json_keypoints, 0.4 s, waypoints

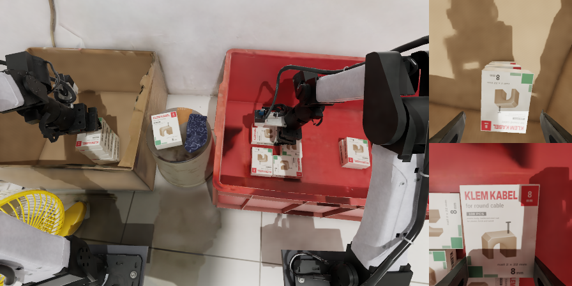R 401 -189 58, 4 28 -96, 100 -7 3, 65. L 342 373 178, 25 4 -97, 19 -98 1, 83. Camera 46 6 730, 43 1 -90, 3 -100 0
{"right": {"points": [395.5, -221.9, 173.2, 358.2, -185.8, 57.0, 443.2, -191.4, 59.2]}, "left": {"points": [311.8, 368.2, 293.9, 351.6, 322.3, 178.2, 331.5, 423.6, 177.2]}}

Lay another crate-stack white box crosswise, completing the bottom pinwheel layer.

{"right": {"points": [393.6, -222.0, 158.4, 361.1, -189.0, 41.7, 434.5, -193.7, 43.1]}, "left": {"points": [311.8, 368.2, 293.9, 351.6, 322.0, 178.3, 331.5, 423.8, 177.3]}}
